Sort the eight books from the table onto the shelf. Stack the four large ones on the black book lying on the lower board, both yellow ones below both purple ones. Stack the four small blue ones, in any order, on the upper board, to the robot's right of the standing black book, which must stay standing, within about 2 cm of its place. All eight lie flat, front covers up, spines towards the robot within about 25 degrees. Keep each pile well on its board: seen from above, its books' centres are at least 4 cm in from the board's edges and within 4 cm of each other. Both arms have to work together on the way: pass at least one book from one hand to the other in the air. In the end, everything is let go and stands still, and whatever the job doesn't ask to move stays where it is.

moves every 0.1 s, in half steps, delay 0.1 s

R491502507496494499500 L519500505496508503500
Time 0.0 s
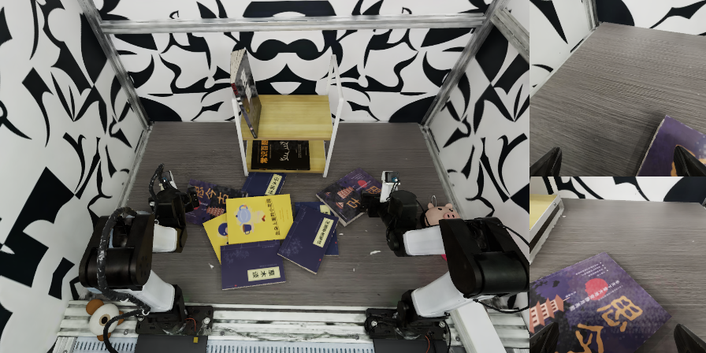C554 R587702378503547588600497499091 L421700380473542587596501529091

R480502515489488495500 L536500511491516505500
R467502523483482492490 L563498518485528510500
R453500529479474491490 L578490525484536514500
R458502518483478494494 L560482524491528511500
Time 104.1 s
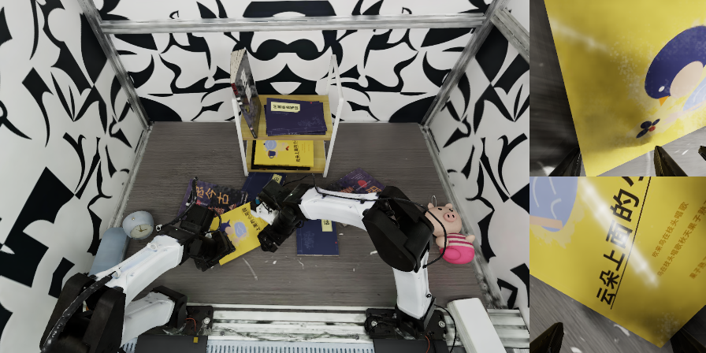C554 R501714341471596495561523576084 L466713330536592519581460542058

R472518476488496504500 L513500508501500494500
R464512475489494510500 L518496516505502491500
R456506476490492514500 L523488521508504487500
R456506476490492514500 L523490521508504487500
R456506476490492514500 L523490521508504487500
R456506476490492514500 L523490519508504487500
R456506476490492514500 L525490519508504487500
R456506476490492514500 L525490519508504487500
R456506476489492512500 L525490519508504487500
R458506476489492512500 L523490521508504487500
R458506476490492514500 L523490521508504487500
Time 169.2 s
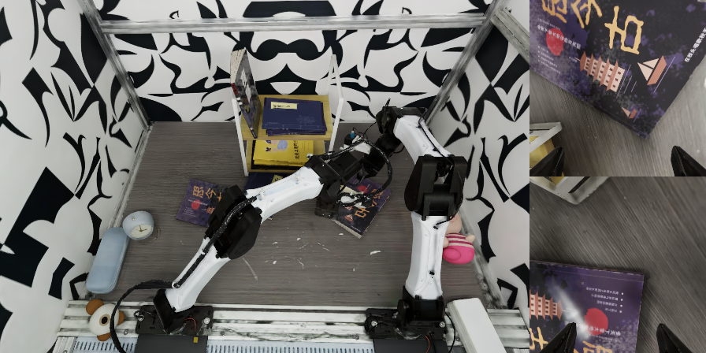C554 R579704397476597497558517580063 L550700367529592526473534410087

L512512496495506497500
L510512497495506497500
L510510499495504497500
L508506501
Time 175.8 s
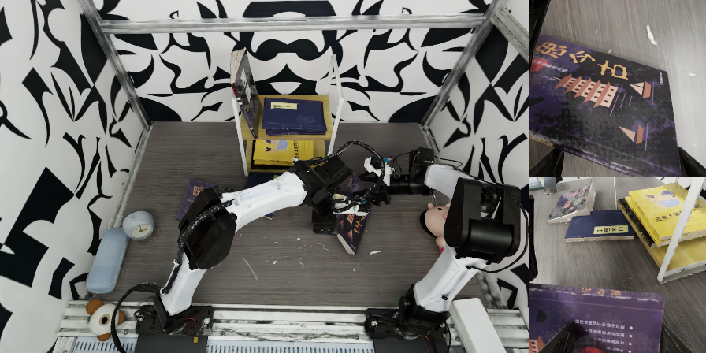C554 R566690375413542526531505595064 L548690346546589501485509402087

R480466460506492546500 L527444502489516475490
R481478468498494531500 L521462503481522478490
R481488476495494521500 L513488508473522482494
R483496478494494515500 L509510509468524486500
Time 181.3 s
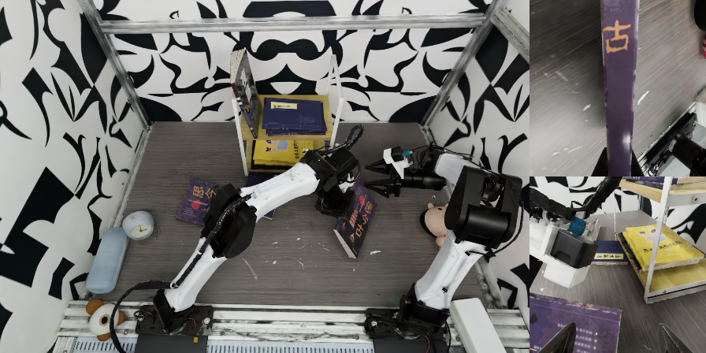C554 R572683380407527526527503596064 L557693349551585484576447462009

hold
R514482500496498503500 L494480497498500502492
R530464500492496503500 L486460490495498505492
R553446519496498503500 L492432497499498504492
R562436526498498500500 L499412504502496500492
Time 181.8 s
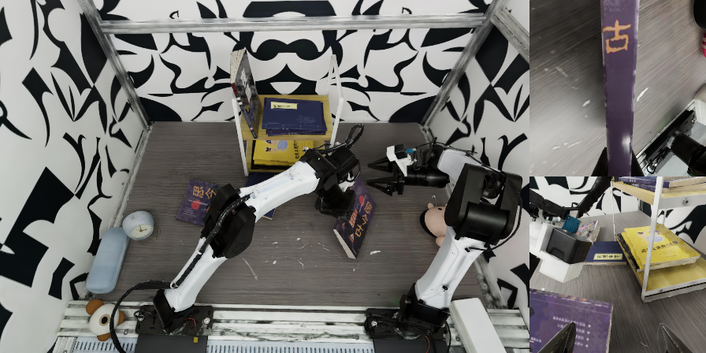C554 R577679383407526526528504596064 L556688348550585483576448462009

R536462513499496496500 L495422509510484501492
R508490497499492492500 L483460508513474508492
R487508482495492491500 L466490501512466516492
R482512486497490490500 L466484503516466512492
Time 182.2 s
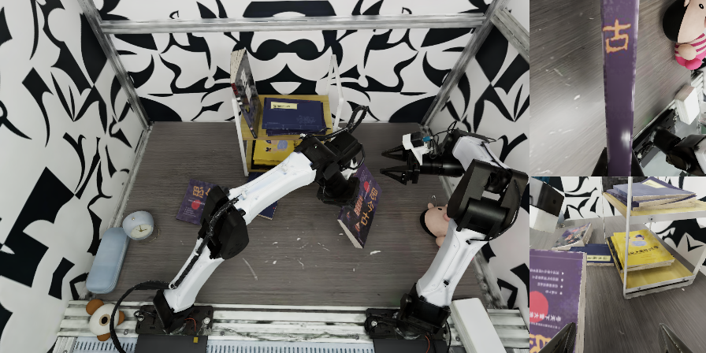C554 R584675387408527527528501596064 L554677349551585491579449465009

R480512487497490490500 L473468506521466505492
R480510489499492492500 L476458513522466501492
R478514487501490490500 L468458517528458498492
R476516485502488486500 L459462514530450498492
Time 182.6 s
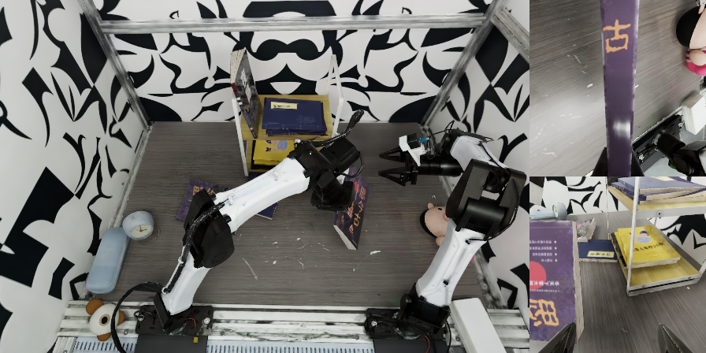C554 R582677386408530524526501597064 L549672346549587503584454471009

R471518484503486481500 L456470516532444496492
R470518484507484479500 L461470528533442491492
R471516484509484479500 L472476544535440487492
R474510485511484478500 L475484554534438485492
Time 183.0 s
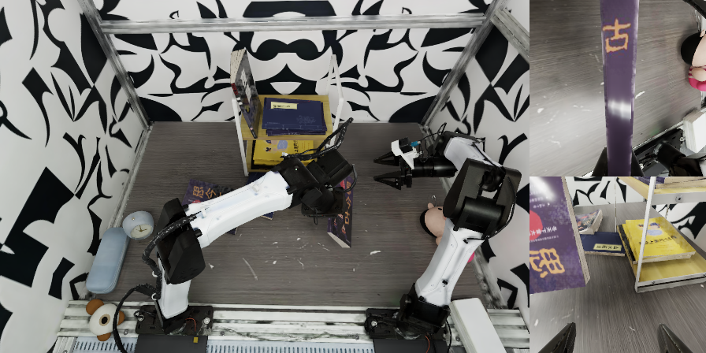C554 R579681384408535518520501598064 L541669343547586522588456484009

R476508485513484476495 L480488557536436483492
R475506483515484476495 L482486557536436481492
R476504485515484476500 L486480557535436477492
R476504487515486476500 L484474559537436475492
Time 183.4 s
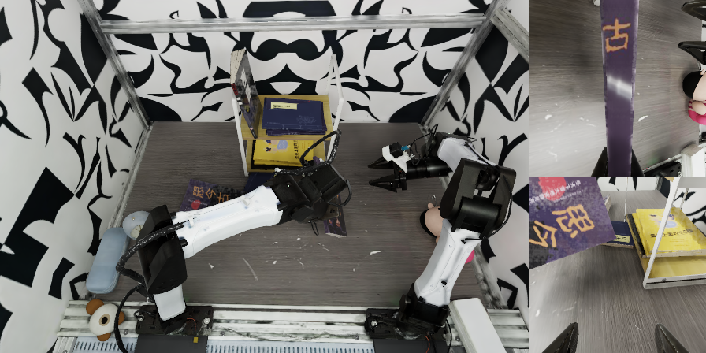C554 R575685382410542513513498599059 L537671346543580542588453500009

R478506489515486476500 L480472557537436473492
R478508487515486478500 L475470554536438471492
R480508489515486478495 L471468551536438467492
R483508490515486478495 L468464547537438465492
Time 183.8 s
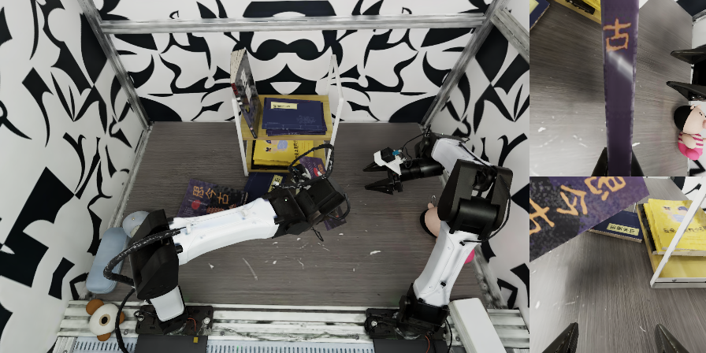C554 R572688380413549509507494600057 L534671349538570560582444513009

R483506490515486476500 L466462543537438463492
R483504492517486475500 L465460541537440463492
R483504492517486475500 L463462539537440459492
R483504492517488477500 L461462540537442459492
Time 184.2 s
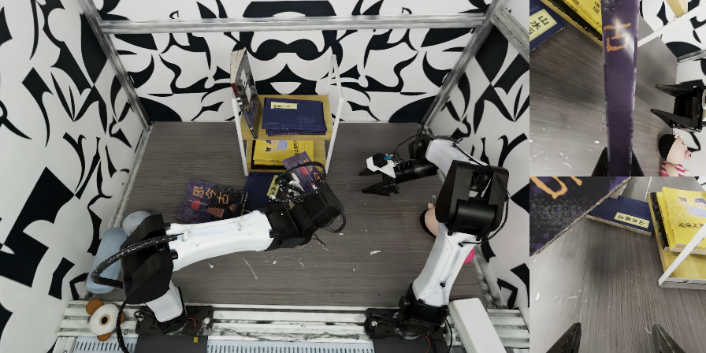C554 R570691378417556505500490600055 L531669352533558575569432523009

R485506494517488477495 L463468537536442457492
R487506494517488477495 L465470537536442455492
R488506498517488477500 L467476537536444453492
R488504498517488477500 L467482539536444453492
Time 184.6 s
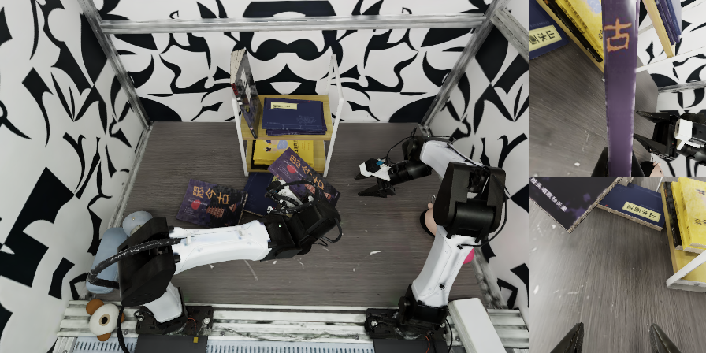C554 R568694377422562503494487599051 L527668354525543587551418526009

R488504498519488477500 L469496539534446453492
R488504498519488477500 L471510538532446453492
R488502498519490477495 L471528536530448455492
R488500502519490479495 L469534537530448453492
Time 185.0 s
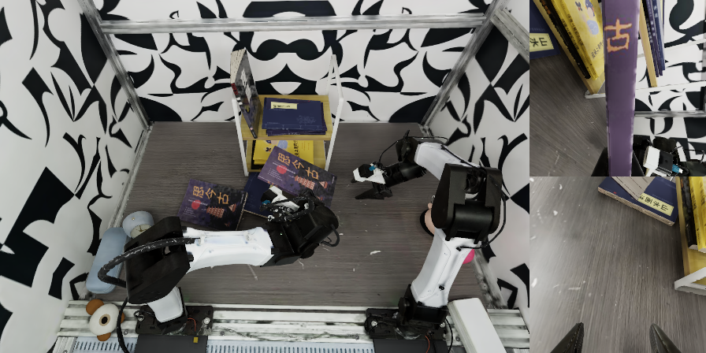C554 R566697375427568502487484598049 L525670359516528595528407523009

R490498503518492481500 L464536531528450458492
R493496505516494484500 L461532526525454460492
R495494505514494486500 L458528520522458467492
R497490505512496488500 L462518515517466475492
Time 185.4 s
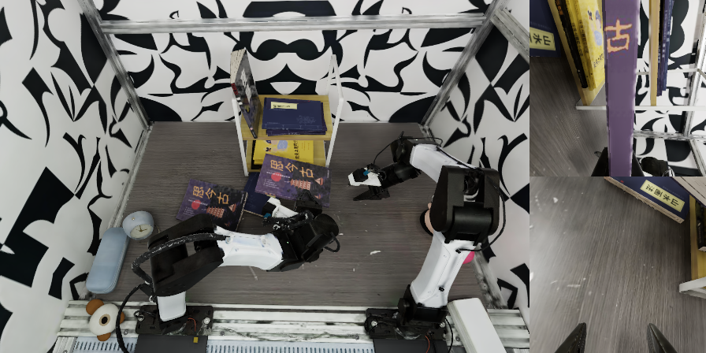C554 R565699375431573502483481597047 L524675362506518598509402517009

R494486503513496490500 L463520513514470484492
R494486501511496492500 L463526511509474491492
R492484501511496492500 L463532511507476495492
R492484501511496492500 L463538509506478499492
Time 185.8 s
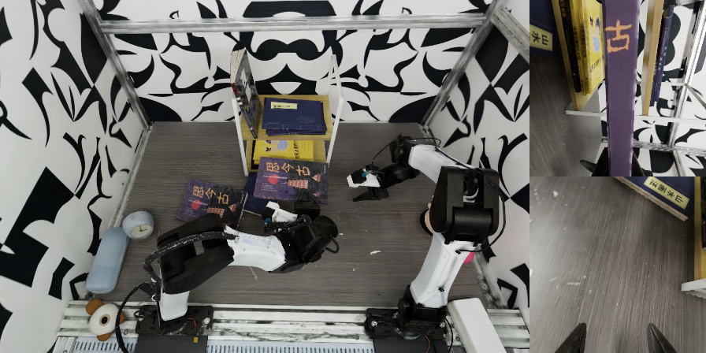C554 R565700375433574502482481596047 L523676362502514599500401514009

R492486501511496492500 L463540509504478501492
R492486501511496492500 L465540507504478501492
R494484501511498492500 L467536507504480501492
R494484503509498495500 L469530506505482503492
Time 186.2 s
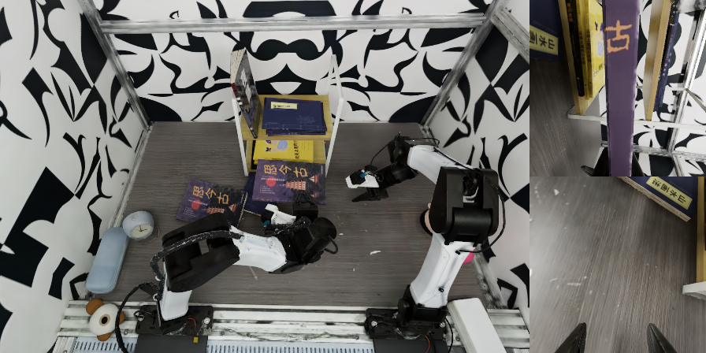C554 R564700375434575502480480596047 L522678363499513599498401513009

R496482503509498495500 L469526506505482503492
R495482505509498495500 L470522504503482504492
R495482505509498495500 L470524504503482506492
R497484505508498497500 L470524504503484506492
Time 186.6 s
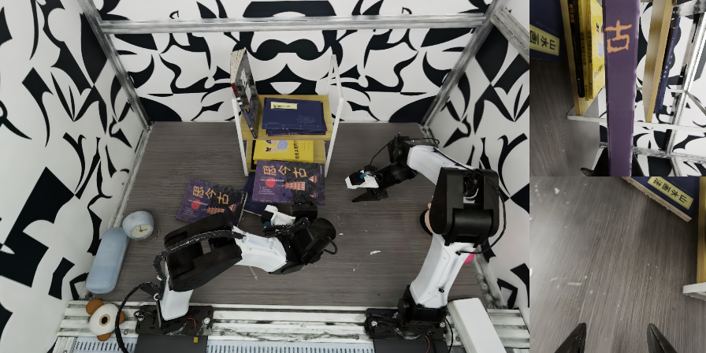C554 R564699375435576503479478595047 L522679363498513599497401513009

R498492502 L474522504503486506492
L480512503503490504492
L488500502502494500492
L496496501
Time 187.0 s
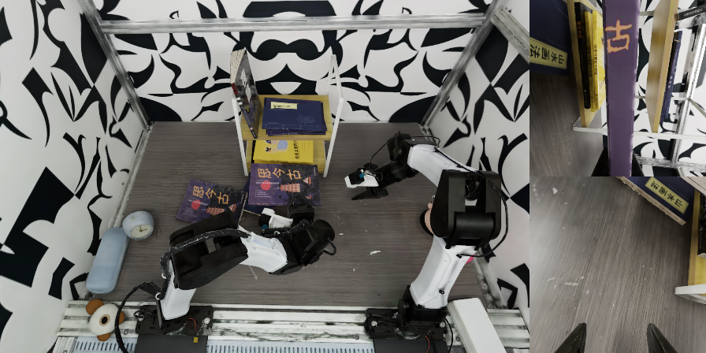C554 R563698375435576504479476595047 L518682364492512599499401512009

hold
hold
hold
L507498521500504500492
L512496543500506500492
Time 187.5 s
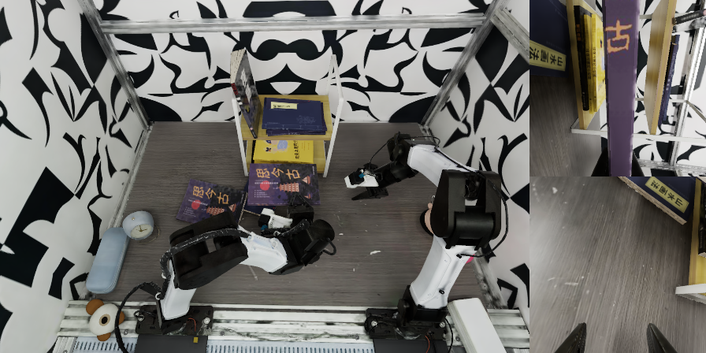C554 R563698375435576504479476595047 L518682364491511599498401511009

L514500569498506502492
L522500586499510504492
L531496576500512502492
L533496578500514500492
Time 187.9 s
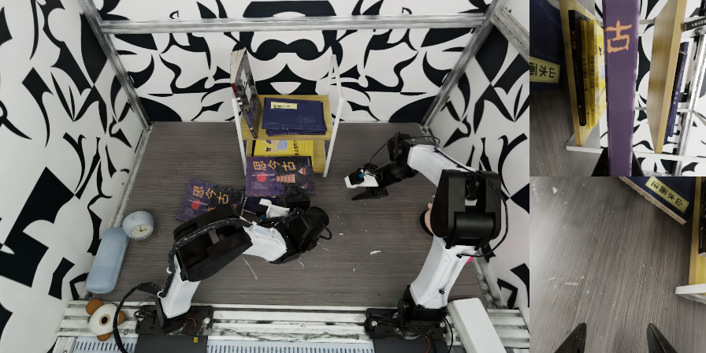C554 R563698375435576504479476595047 L516683376488512599499401512009

L533496580500514500492
L533496574500512500492
L529496579500512502492
L531498580500512502492
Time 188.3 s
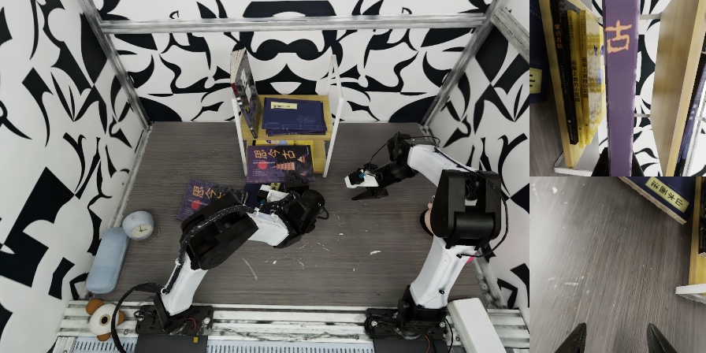C554 R563698375435576504479476595047 L516684388488512599499401512009

L533496574500512502492
L529496579500512500492
L528496583500512502492
L529498577500512502492
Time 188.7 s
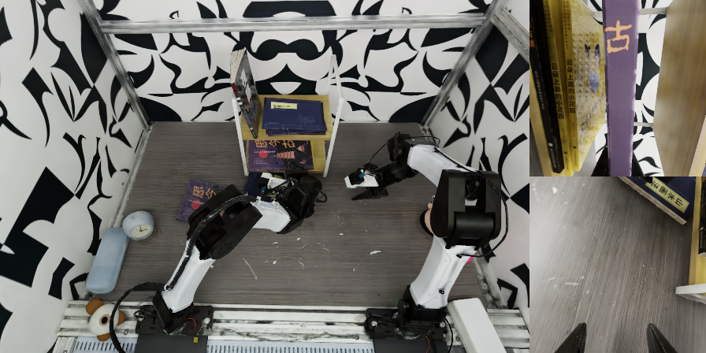C554 R563698375435576504479476595047 L517685401489511599498401511009

L527508577500510502492
L526516571500510502492
L526514559500510502492
L524524541500510502492
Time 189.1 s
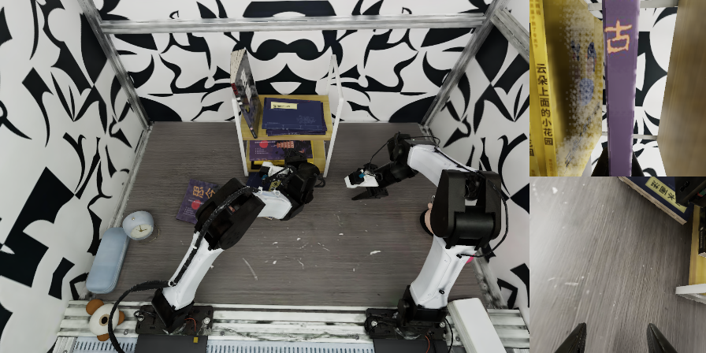C554 R563698375435576504479476595047 L517688412488511599498401511009

L524524525500510502492
L525524517502510500492
L526510513504510497492
L524498511504508497492
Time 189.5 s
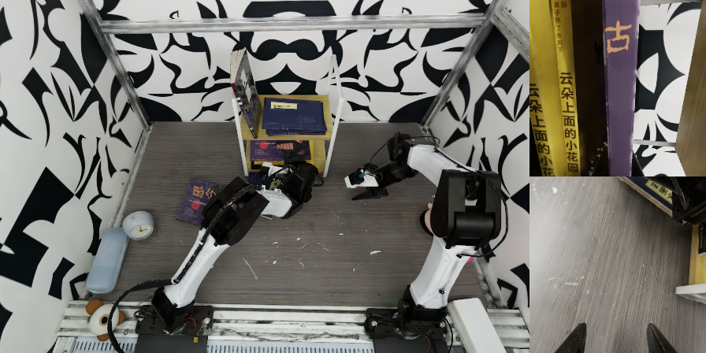C554 R563698375435576504479476595047 L517694414488513598499401513009

L521496509500508500492
L519498507490508501516
L517502508480510503516
L520490511474508502519
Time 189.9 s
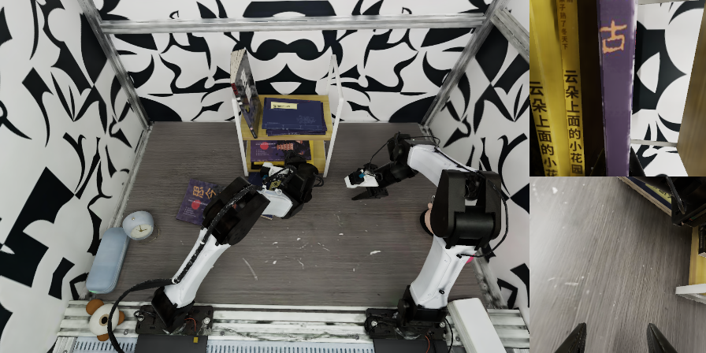C554 R563698375435576504479476595047 L518695415487514598499401514023

L518478514472508500507
L516480510476510499500
L513484504484510498500
L512482500490508497500
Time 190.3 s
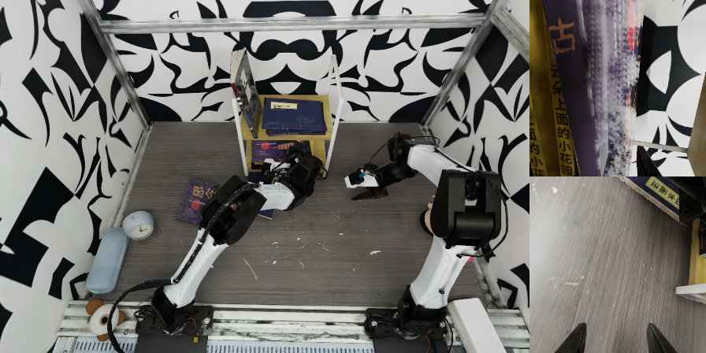C554 R563698375435576504479476595047 L518695416488524596500403524029

L512480502494508497500
L512480502496508499500
L514480502496508499500
L512480502498506498500
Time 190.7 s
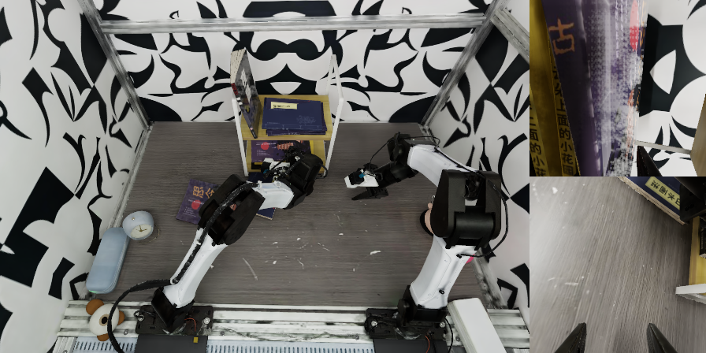C554 R563698375435576504479476595047 L519695416489527596501404527029

L512480500
L508480501
L506482501503502495500
L504484501503500495500
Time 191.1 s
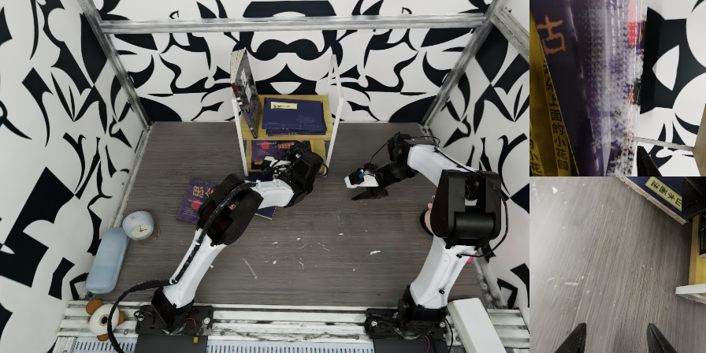C554 R563698375435576504479476595047 L520694416491528596502404528029

L504490501
L502494500
hold
hold
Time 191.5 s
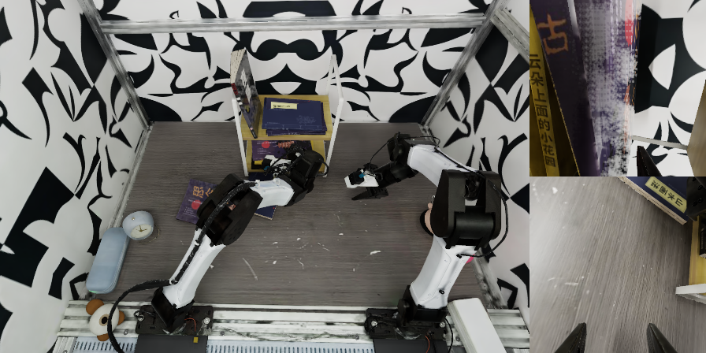C554 R563698375435576504479476595047 L520692417492528596500404528029

hold
L500502500488500500500
L500506502474500502500
L501506496464502505500
L496512486461504509500
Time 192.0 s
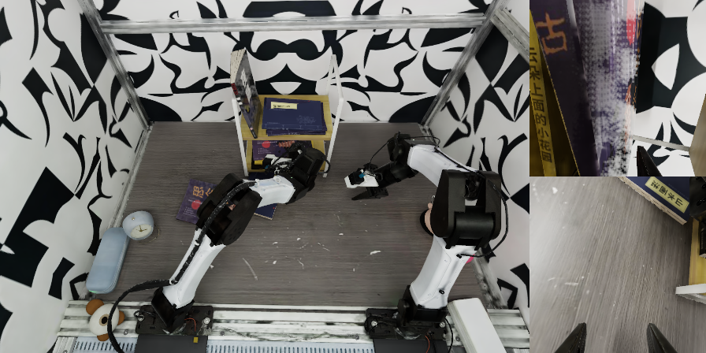C554 R563698375435576504479476595047 L522690417492533594499406533029

L485526452464504517500
L481538424471506522500
L484542426477506521500
R488500500502496498500 L486540417486504518500
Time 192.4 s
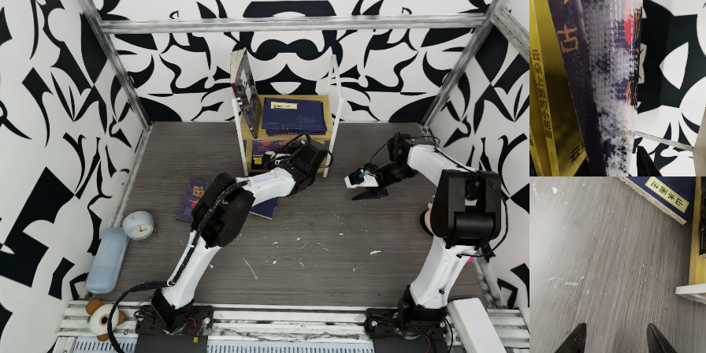C554 R563698375435576504479476595047 L520689411492544590504410544029

R476502499503492494500 L492534414496504515500
R465502499505488491500 L485520405498502516500
R466502501507488491500 L485498409502500516500
R480502505507492489500 L484490431502498514500
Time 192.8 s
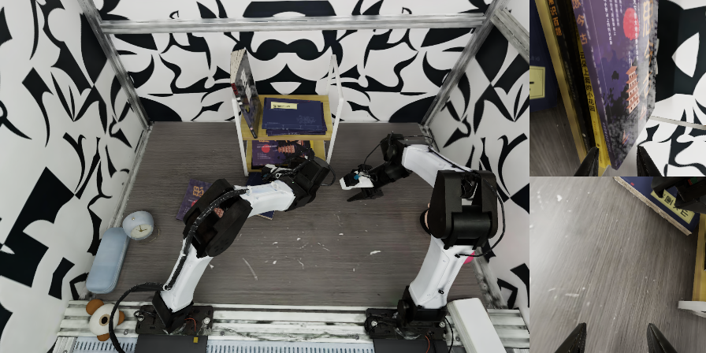C554 R557698373435576500473477593047 L521690397494545589511412545029

R475502508510490486500 L465504464495502519507
R463502507514486484500 L445526494485506524507
R448500505516482482500 L414548508475514536510
R444498506518480481500 L399556514466524543506
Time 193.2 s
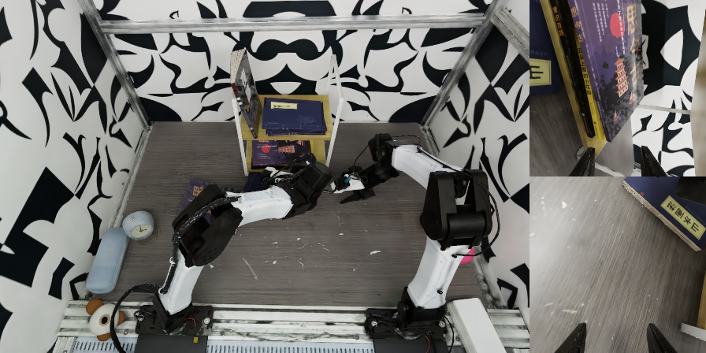C554 R550699371439579496464476590047 L518685394496544589514412545038

R447496509520482481500 L396558506460534546509
R447492513524484481500 L403558497458540544507
R469490521520490485500 L440556486466534535500
R467486521522490487500 L442562476466540535507
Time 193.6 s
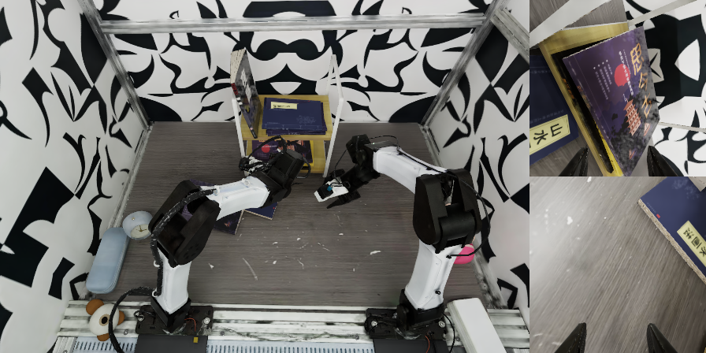C554 R540701368445583492452476584047 L501686398498554584531421552047

R461484524524488487500 L435568471463544535507
R469484524523492489500 L445564469468536531500
R456484520523488491500 L431554471470538528507
R454486520525488489500 L432556461467544527507
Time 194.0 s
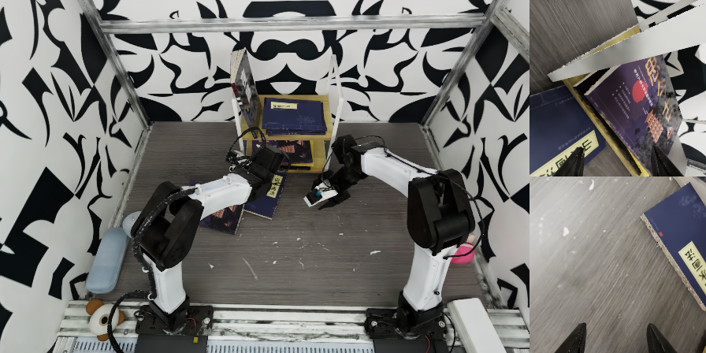C554 R533700366448585492445473579047 L493688397504562578547429553056

R465486523523492491500 L446558459471538524500
R454486520523488491500 L439554456471542522508
R452490521523488491500 L440556446471550522508
R463488525521492493500 L452558448472542520500
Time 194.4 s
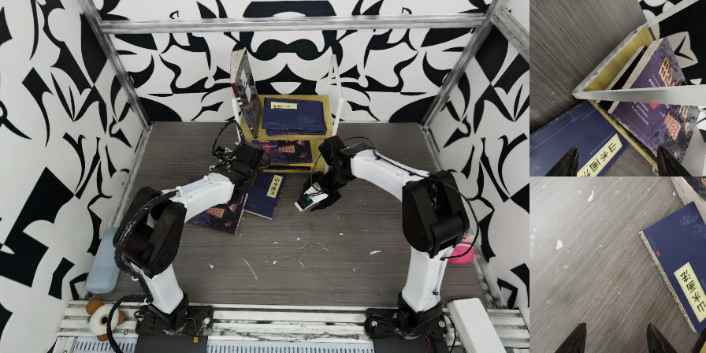C554 R526700365451587494438471572047 L484689393513569572561438549066

R452492521523490491500 L444554445476544517507
R448496519523488491500 L449552436476552517507
R459494524521492493500 L459554439478544515500
R450494521523490493500 L453548440480546515507
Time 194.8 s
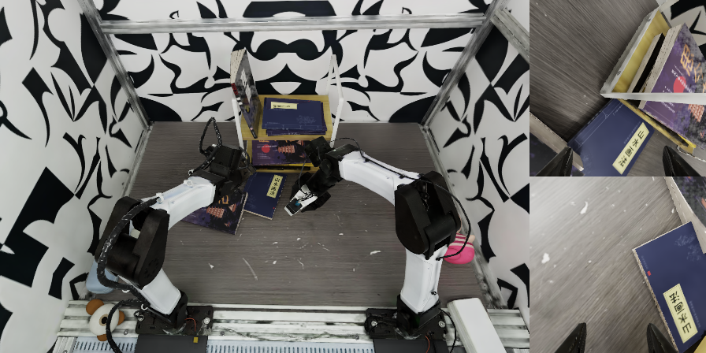C554 R517700363454589494431468565047 L473691388520573565572444541073

R447494524525490492500 L456550433480552515507
R430492522527486494500 L445558423476560519508
R422494517527484494500 L437558424477560523505
R424494517528486496500 L445558427477564525506
